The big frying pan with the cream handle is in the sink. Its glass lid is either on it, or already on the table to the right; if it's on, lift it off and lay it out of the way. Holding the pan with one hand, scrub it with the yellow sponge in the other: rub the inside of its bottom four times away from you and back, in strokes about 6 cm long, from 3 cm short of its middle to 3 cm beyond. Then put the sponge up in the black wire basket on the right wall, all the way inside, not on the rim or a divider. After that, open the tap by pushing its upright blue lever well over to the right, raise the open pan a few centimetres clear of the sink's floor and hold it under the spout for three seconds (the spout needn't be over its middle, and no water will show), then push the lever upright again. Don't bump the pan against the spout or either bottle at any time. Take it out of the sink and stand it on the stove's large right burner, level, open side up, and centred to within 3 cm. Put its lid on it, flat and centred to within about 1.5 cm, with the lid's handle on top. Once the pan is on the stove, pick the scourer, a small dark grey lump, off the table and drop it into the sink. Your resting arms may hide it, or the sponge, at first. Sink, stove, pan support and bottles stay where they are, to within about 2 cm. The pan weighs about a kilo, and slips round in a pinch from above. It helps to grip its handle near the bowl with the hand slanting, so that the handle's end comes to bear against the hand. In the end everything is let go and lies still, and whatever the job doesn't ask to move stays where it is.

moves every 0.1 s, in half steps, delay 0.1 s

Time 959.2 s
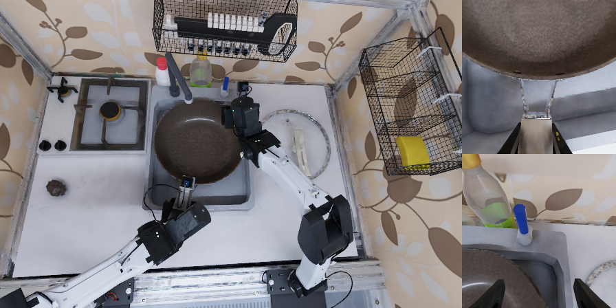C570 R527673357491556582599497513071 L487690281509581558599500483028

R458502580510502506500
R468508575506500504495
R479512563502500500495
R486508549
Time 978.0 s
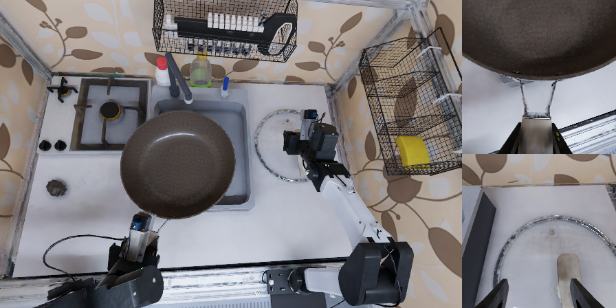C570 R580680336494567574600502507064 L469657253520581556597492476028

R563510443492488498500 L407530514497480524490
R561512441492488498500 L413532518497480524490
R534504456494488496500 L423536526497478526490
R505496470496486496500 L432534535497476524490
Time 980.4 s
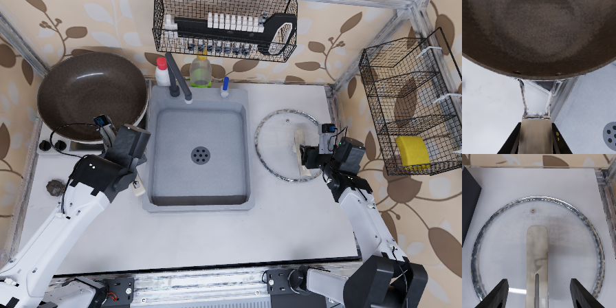C570 R592682326491571570599501511064 L441667312469581550586500552028

L487520527502492508490
L487518519502494508490
L485512515502494508490
L483514511502494508490
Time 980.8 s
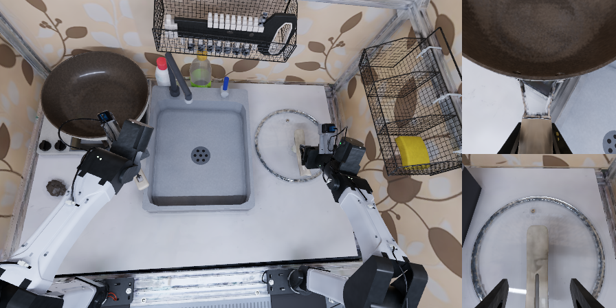C570 R592682326491571570599501511064 L442670315469581550585500553028

L484518507502494508490
L482524505500494508490
L482530501498496508490
L480536497496496510490
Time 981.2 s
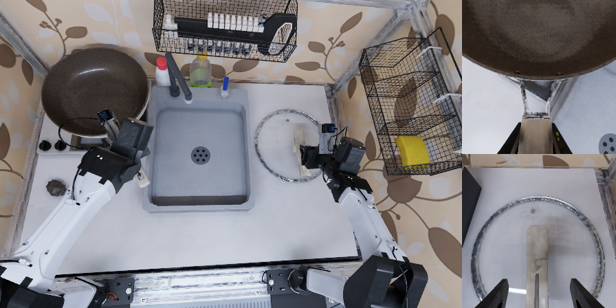C570 R592682326491571570599501511064 L442670317470580552585498553028

L480536493494496510490
L480532491493496512490
L482526493494496510490
L482524495494496510490
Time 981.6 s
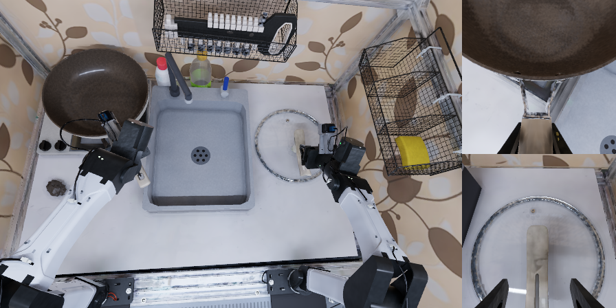C570 R592682326491571570599501511064 L442671317469580552585498553028

L482524495494496510490
L482522495496496510490
L482520495496496510490
L484514493496496510490
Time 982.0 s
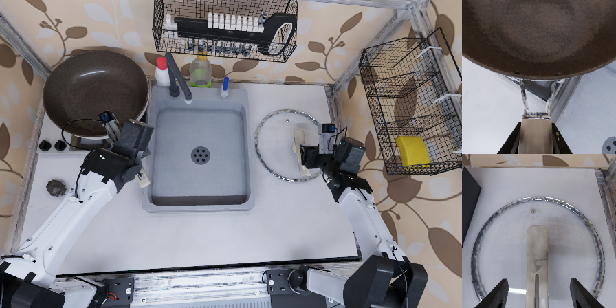C570 R592682326491571570599501511064 L441673317469580551584499554028

L486506495498496508490
L488504495498498508490
L488504493498498506490
L490504494498498506490
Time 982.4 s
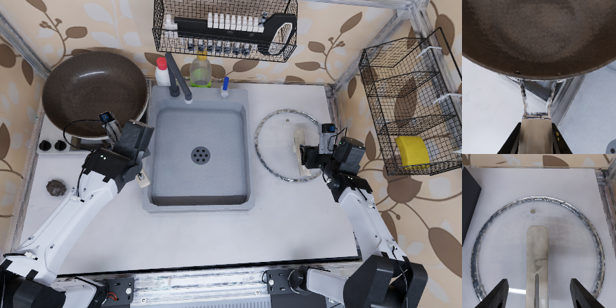C570 R592682326491571570599501511064 L441674317468580551584500554028

L490504494498498506490
L490502494498498506490
L492502494498498506490
L492502494
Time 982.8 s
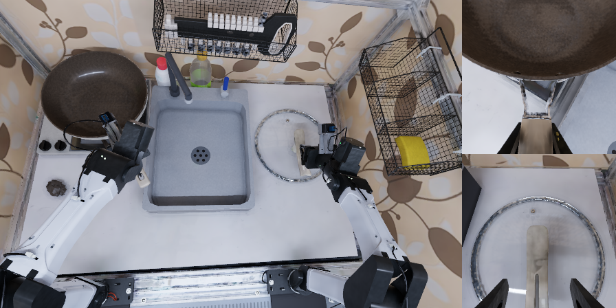C570 R592682326491571570599501511064 L440674317467579551584500554028

L492502496
L492502496
L494500496
L494500496
L494500496
L494500496
L494500496
L494500496
L494500496
L494500496
L494500496498498504539
L494500496498498504539
L498506492494502500531
L517538473479510489500
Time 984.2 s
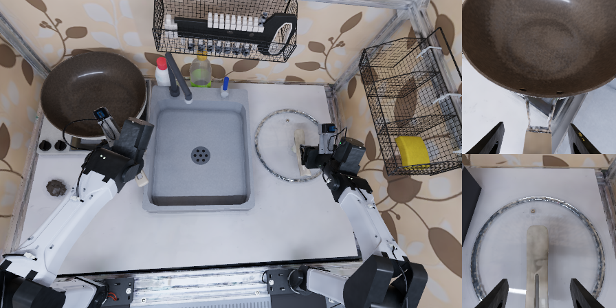C570 R593682326491571570599501511064 L436667320456569557580501560065

L526554467471514485500
L526554467471514485500
L527554469473514483500
R498524500 L532520465477514483500
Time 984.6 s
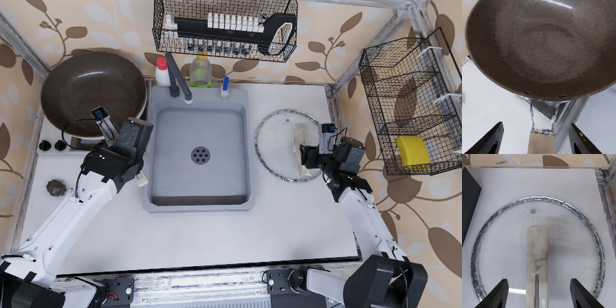C570 R593682326491571570599501511064 L436668319457571555581503559066

R496550500 L538484466481512483500
R496568496498502500500 L539454470487510485500
R492582490 L539424476495514484500
R490576492 L543418472497520484500
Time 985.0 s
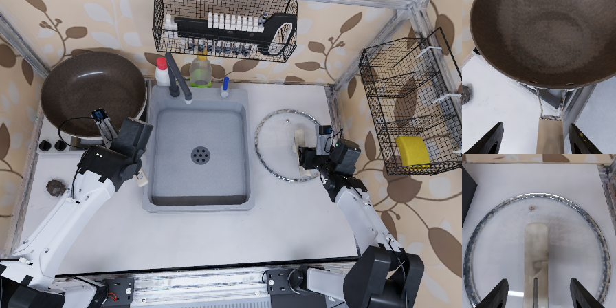C570 R593689327491571570599501511064 L437665315458575551581507558066

R490554496 L539440472495520486500
R492548498504502500494 L539440474493530488500
R494546498504502500494 L541442476488540489500
R494538496 L541458482491538488500
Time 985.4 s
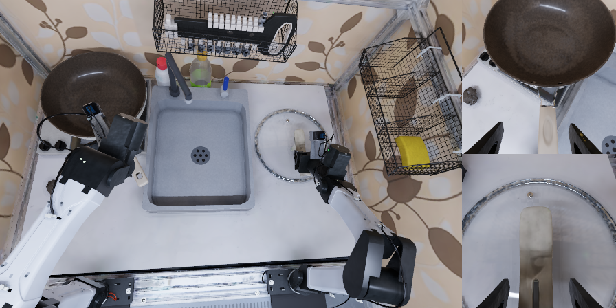C570 R592698327492571570600501510060 L438653312461575554585505553066

R492526494 L541452484493540488500
R492510494 L539458484493540488500
R492508494 L541456488493542488500
R492510490 L538466492495534488500
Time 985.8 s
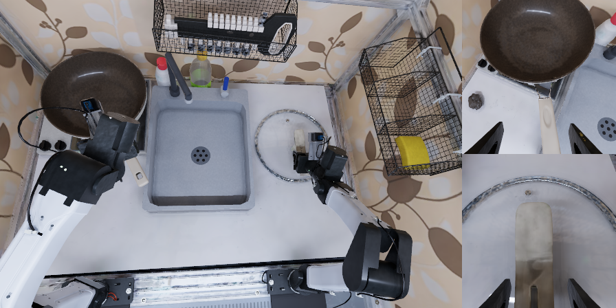C570 R593700327493570571600501509058 L441645310470576558592506539066

R491512488 L534470492495532488500
R493512488 L532474494495528488500
R494508492 L532474494495528488500
L532472496497526486500
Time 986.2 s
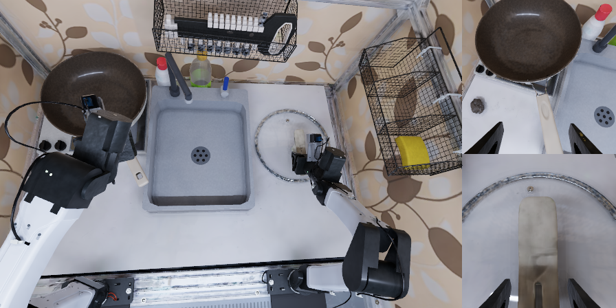C570 R592702326492571570600501509058 L442641309475577559595507531066

L532474496497524486500
L530476493499524486500
L530476493499524486500
L530478495499522486500
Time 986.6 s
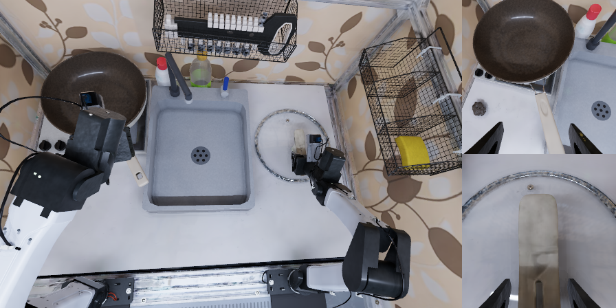C570 R591702326492571570600502509058 L442638309479578559597508524066

L530482497499518486500
L530486499501516486500
L530492499499514486500
L528492499499514486500
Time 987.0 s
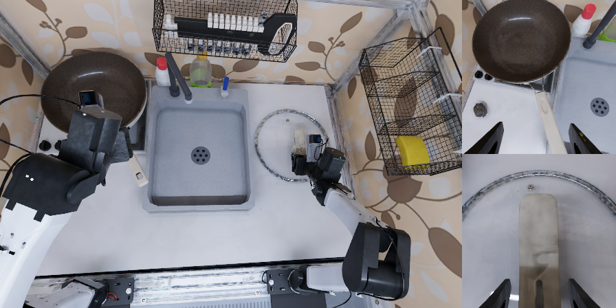C570 R591702326492571570600502509058 L442637308480578560597508522066

L528492501501512486500
L528492501501512486500
L526492503501510486500
L522492503501508488500
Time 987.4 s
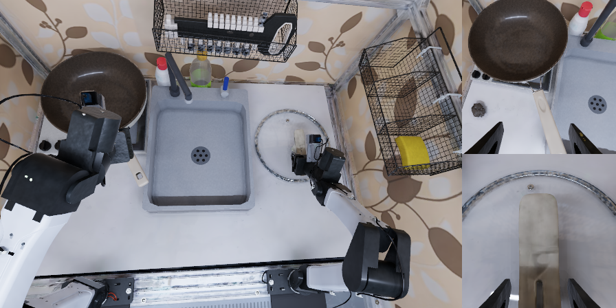C570 R591702326492571570600502509058 L444637308484579560598505519066

L516496503500506492500
L508502500
L504504500
hold
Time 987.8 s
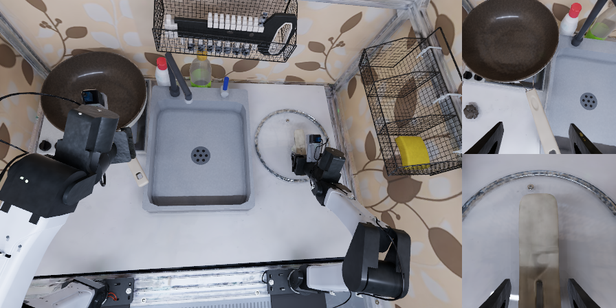C570 R591702326492571570600502509058 L446636308489579560599502516066

hold
hold
R500498500500500498460
R500498500500500498460
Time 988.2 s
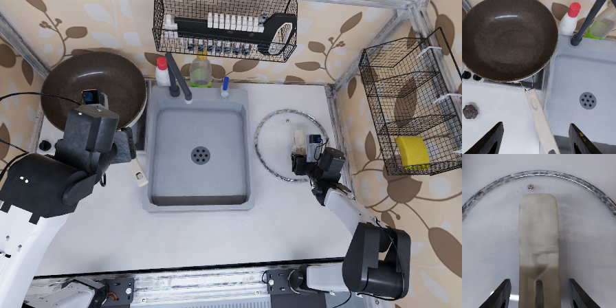C570 R591702326492571570600502509039 L446636308489579560599501516066

R500498500500500500461
R500498500500498500466
R500498500500498500466
R500498500500498500466
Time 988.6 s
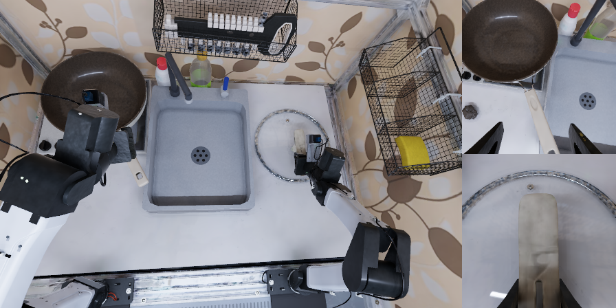C570 R591702326493571570600501509034 L446636308489579560599501516066

R500470498 L506496496506514500500
R500444496 L514488493514530499500
R500418496 L523480489518542495500
R502392504 L530468491522550493500
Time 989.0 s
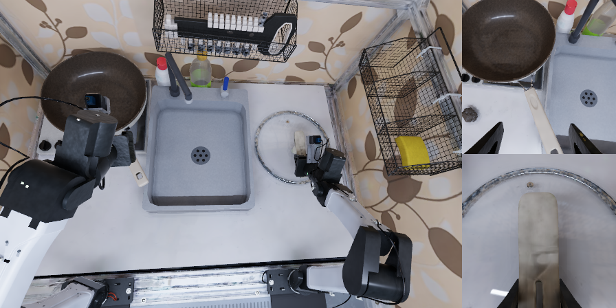C570 R591701323493574567600502509035 L446637307493578562600502509066

R503374518512500499490 L538464498524554491500
R505358528520500499490 L542470500524558493500
R498344534526496497490 L544474498524560493500
R500356546532496498490 L538476502518546495500
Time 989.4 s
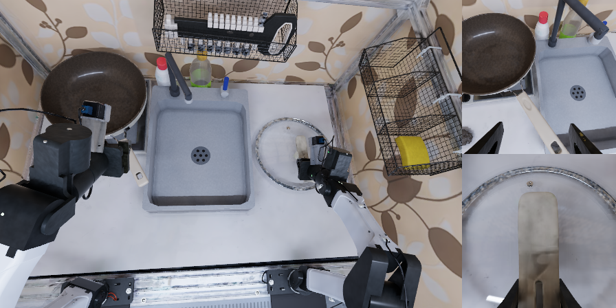C570 R591696317492581558600504508035 L448634304510571569599499487066

R494344550538494498490 L540472500520546493500
R495360558540494498490 L534476504514534493500
R482350545540488498490 L534480498514538493500
R484362549542488498490 L530482497512530495500
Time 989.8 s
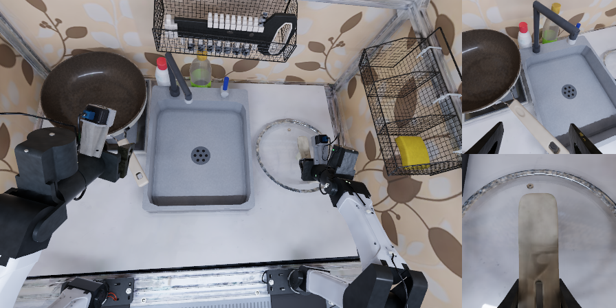C570 R590689314492583555600504509035 L452631304525566571595499468066

R472350539544484498490 L534482494514536493500
R478360547544486498490 L528482495512528495500
R480366551544486500490 L524482497510524494500
R468362543544480500490 L530482495510528494500
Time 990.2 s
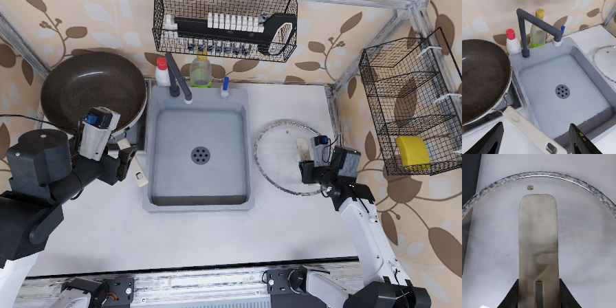C570 R587684311490584554599504512035 L454631303533563570591499458066

R453356526544474502490 L534484492510534492500
R455362530546476502490 L530488491508530492500
R447358525546474504490 L533486490508532492500
R431362519544466508490 L539486488508534492500
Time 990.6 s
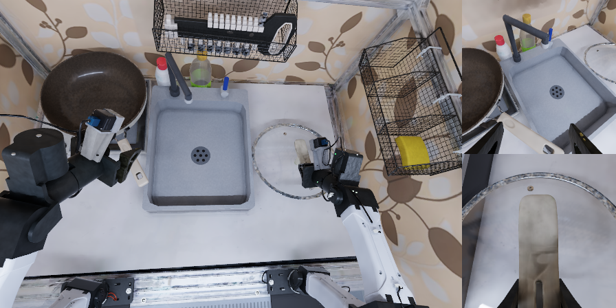C570 R585679308490583554599502516035 L456630303542561568586499448066

R435374523542468508490 L535486490508528492500
R423374512540462510490 L539490490506530492500
R424374506538464510490 L541492488506534492500
R441378513538472508490 L537492490506530492500
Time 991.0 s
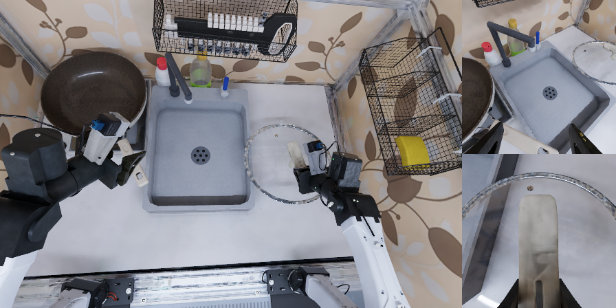C570 R577674303482582554596503527035 L460629301550558564579499439066

R436372507540470510490 L541494490504534492500
R432368505540468510490 L547498490502536492500
R422362498542464510490 L553500489502542490500
R435370511541470512490 L542498492502532492500
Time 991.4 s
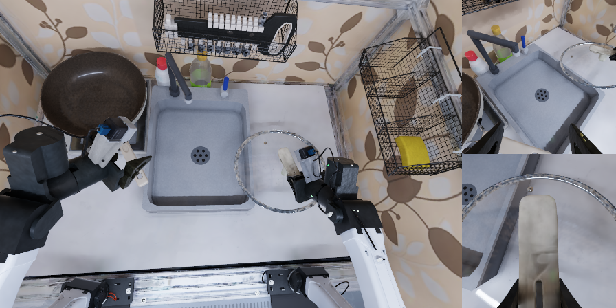C570 R569670297476583550592504538035 L464629299560556558570499429066

R431372511541466514490 L549494486502538490500
R428374509539462514490 L555490483504544490500
R427380511537464514490 L553492485504542490500
R415376510537456518490 L561490479504548490500
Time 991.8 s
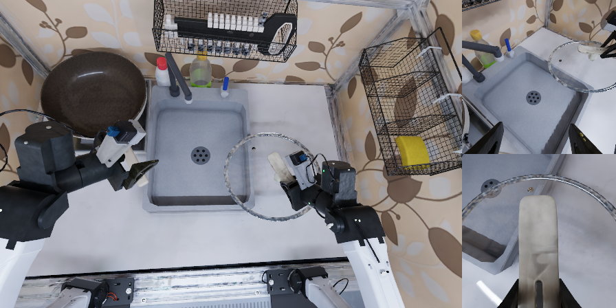C570 R562665292469583546586504550035 L469630299568554549559498419066

R409376512537450520490 L569488471505554488500
R403378515537442522490 L580488466503562486500
R397386521535436522490 L580492464501564486500
R395398521531434524490 L578494460501566486500
